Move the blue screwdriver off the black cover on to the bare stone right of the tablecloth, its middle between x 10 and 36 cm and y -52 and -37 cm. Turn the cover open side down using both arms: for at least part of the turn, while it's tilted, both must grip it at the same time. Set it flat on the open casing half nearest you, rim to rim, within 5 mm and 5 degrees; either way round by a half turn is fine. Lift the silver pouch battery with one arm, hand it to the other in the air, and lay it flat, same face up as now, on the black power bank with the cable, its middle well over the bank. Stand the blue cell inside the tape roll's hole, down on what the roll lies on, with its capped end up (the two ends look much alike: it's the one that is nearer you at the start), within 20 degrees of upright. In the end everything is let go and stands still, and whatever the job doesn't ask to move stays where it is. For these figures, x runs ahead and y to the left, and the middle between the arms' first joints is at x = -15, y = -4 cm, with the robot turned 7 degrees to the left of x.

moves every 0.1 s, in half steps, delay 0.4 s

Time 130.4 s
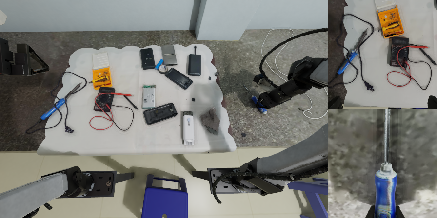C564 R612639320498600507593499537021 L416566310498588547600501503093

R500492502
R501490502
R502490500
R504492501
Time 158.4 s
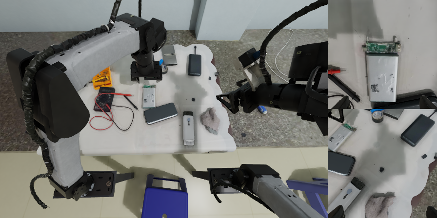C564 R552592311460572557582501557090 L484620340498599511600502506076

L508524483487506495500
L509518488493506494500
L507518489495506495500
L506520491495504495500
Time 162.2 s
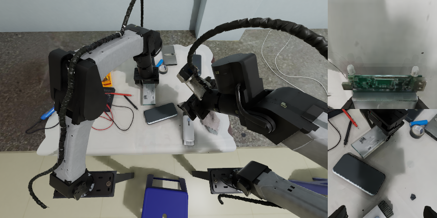C564 R517598308454572552566488574084 L484631342504600496600497504060

R503508511503510503500 L510442451490426481500
R502510507502506500500 L517440449489418479500
R503514503 L520442451489420477500
R503514503 L521444456491424477500
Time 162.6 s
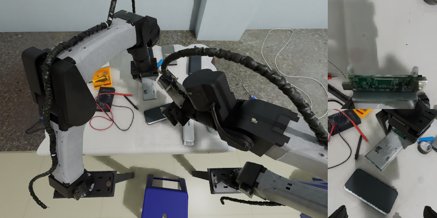C564 R506597307452565559567484572084 L483620341508600502598492519060

R502512500 L520448468497440481500
R500506500 L521454481500454484500
L521462491503472486500
L519466497505484489500
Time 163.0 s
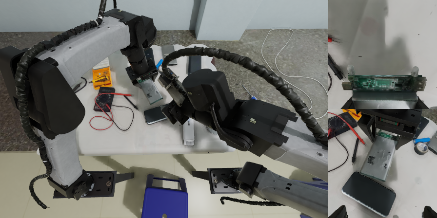C564 R506598307453564561569483571084 L483616333513599498583490555060

L517468498507492489500
L515468498509498490500
L515468498508500492500
L515468498508500492500
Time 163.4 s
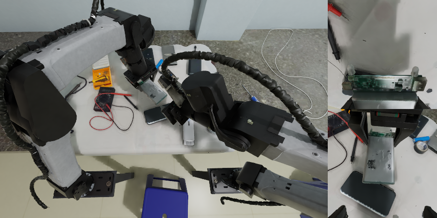C564 R506598308454564561569483570084 L483614331516599498571490570060

L515468499508500492500
L510476500506500493500
L506488501
hold
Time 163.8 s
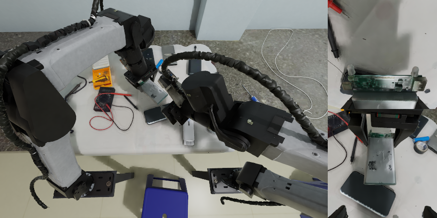C564 R506598308454564561569483570084 L484613331517599499570489571060

L501504502
L500504502
L500504502
L500504502
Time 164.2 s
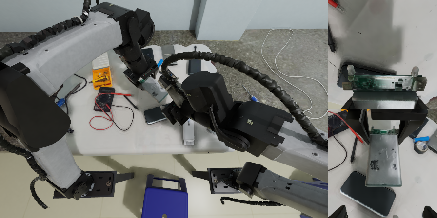C564 R506598308454564561569483570084 L485610330520598501569485570060

L500504502
L500504502
L500504502
L500504502
hold
R497508505
R491512512
R476528529
R464536545502502500500
R458536552
R458526554507502506500
R465506549508502508500
R470494546510502511500
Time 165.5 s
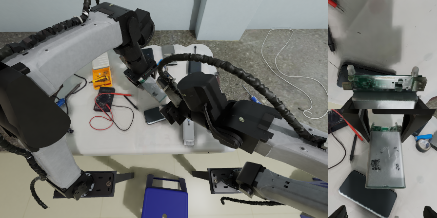C564 R504602309455567560569483570084 L486610330520598502569484570060

R476484539510500511500
R479478534510500511500
R483474527508500508500
R484472523508500508500
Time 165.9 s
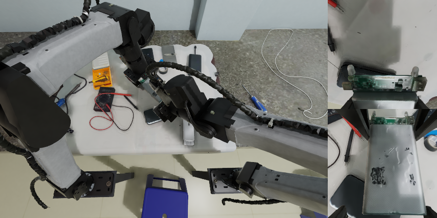C564 R499612314458569559569483570084 L486610331520598502569485570060

R487472519506498508500
R487474519506498508500
R489474518507498506494
R489474518507500506494
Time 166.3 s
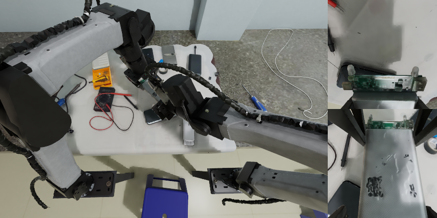C564 R498613316457568560570483570084 L486610331520598501569485570060

R490478514505500505488
R494486509503500503488
R497496503501500502488
R500502500500500500488
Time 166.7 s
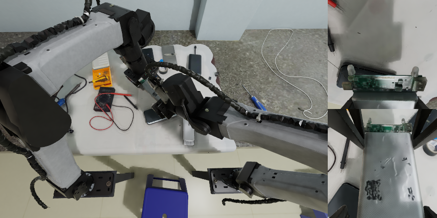C564 R498612317457566561570482569080 L486610331520598501569485570060

R500502500498500500488
R500504498498498500488
R500502498498500500494
R500502498498500500494
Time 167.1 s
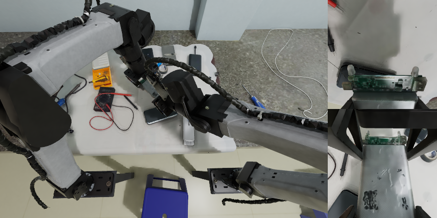C564 R497609319455564562570482569061 L486610331520598501570485570060

R500502498498500500494
R500502498498500500504
hold
hold
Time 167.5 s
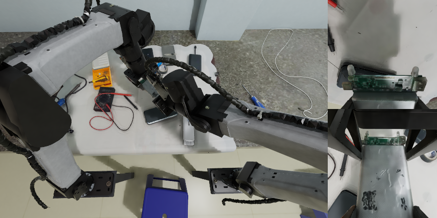C564 R497609319455564562570482569061 L486610331520598501569485570060

hold
L500500500500500500527
L500500500500500500527
L500500500500500500517
R497486505505500503500 L499502498
R496482509507502506500 L497504497
R496482507507502506500 L497504497
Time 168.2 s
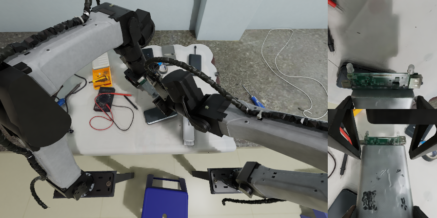C564 R497612318456567560569483570061 L486610331521598502569484570086

R496482507507502506500 L491490502501500504500
R496484507507502504500 L488478507504500507500
R505488522505508505500 L478452521511502513500
R516494537503516505500 L469438534516504518500
R541506576501536506500 L473466551523520524494
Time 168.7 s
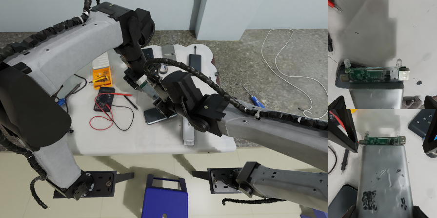C564 R497612318456567560569483570061 L486610331521598502569484570086

R560516609498552508500 L479502561528536528494
R582528634497564512500 L487546571532554530488
R596532637497570514500 L497566586536566529488
R610534632499572514500 L508570601543574527488
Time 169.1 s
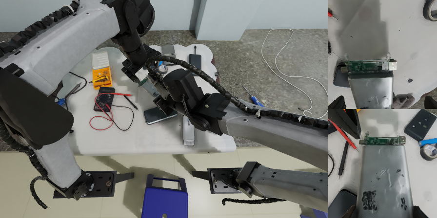C564 R499610322457565563573484566061 L486599337519597513572477566084

R615534627501572515500 L514568609548578524488
R625536619504572516500 L517566613550578523488
R633542611504572516500 L516560617552580521488
R618548599505562514500 L517558622552580521488
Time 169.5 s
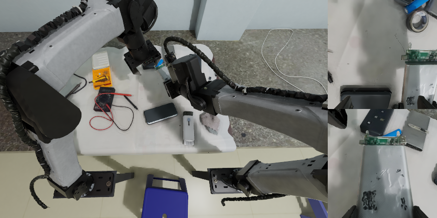C564 R511615341475565572590489542061 L485605345513597520587479545069

R595552589505550512500 L519558624554580522489
R557552572504530507500 L519552614551576519493
R527552558503516503500 L520548602547570518500
R509544537502508500500 L518532579538556512500
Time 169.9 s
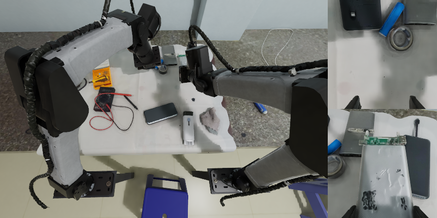C564 R534622362500564577600496503061 L489617360516592536599483499049

R503538521 L516520560531542508500
R504530509 L513504540522528503500
R505526505 L507496529516516502500
R508524502 L503498521511508499500
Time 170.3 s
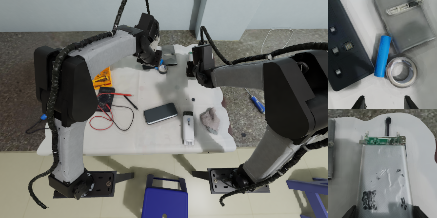C564 R541630372508563577600499491061 L491626374522586546593495464043

R508522500 L502498519509504498500
R509522498 L500500516507502498500
R509522496 L500502516507502498500
R509524496497504497500 L499502512
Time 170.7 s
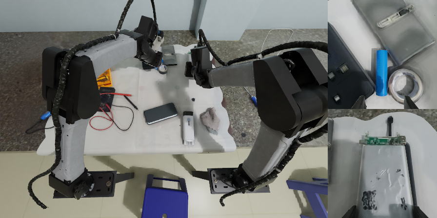C564 R540632373507562578600500491061 L492627377526583549589499454043

R509524496497504497500 L498504508
R509522496497504497500 L500504502
R508516494 L500506498
R507508496 L499508496
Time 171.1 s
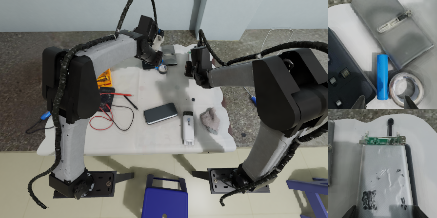C564 R540632374507561579600500491061 L492626378527582551588500453043

R505508495 L499508496
R503508495 L499506496
R501508494 L499504496
R501508494
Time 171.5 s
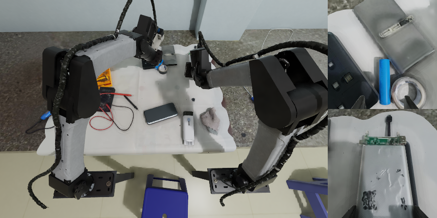C564 R541634374509561579599500490061 L492626379528581552588500453043

R501508494
R501508494
R501508494 L500496500
R501508494 L500496500
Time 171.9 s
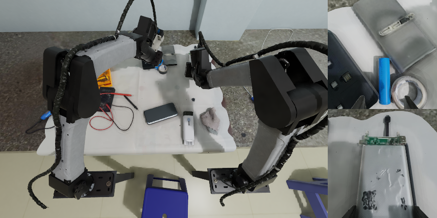C564 R541634374509561579599499489061 L492627379527581551588500453043

R501508494 L500496500
R501508494
R501508494
R499508494
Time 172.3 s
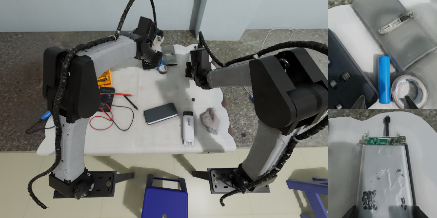C564 R541633374509561579599499489061 L492627379527581551588500453043

R501508494496500499523 L503496505500500500495
R501508494496500499523 L506498510500500500495
R500500492496500499515 L514498526504500499490
R498488491 L521500538507500498490
R496468483 L526504546507498498490
R494446474 L528506546507498498493
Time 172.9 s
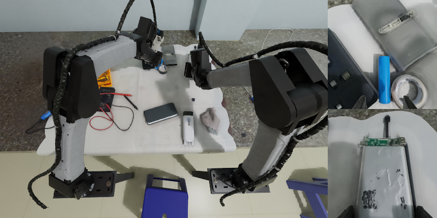C564 R541634373509561578599499489082 L492627379527582551588500453038

R489418469 L524508537
R487396468507498504500 L518510527
R484400471507498504500 L509516513
R485418469505498503500 L505518505498498501500
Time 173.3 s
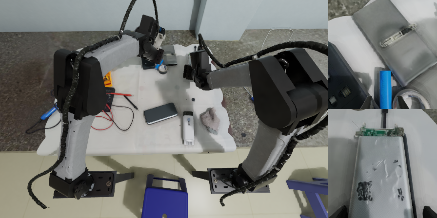C564 R543636370511565575599497488082 L495628386528579554588500453025

R486446474 L504522501
R489462477 L504526499496498501500
R489470485 L504526499
R490470491 L504526501498498501500
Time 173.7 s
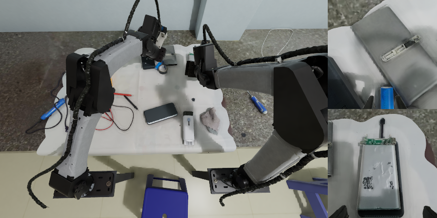C564 R542623367510562577599499488082 L497630389529579555588500453024

R489468495 L504526499496498501500
R488466497506498501500 L504530499
R488464499508498502500 L504526499
R489468501508498502500 L504518499498498501500
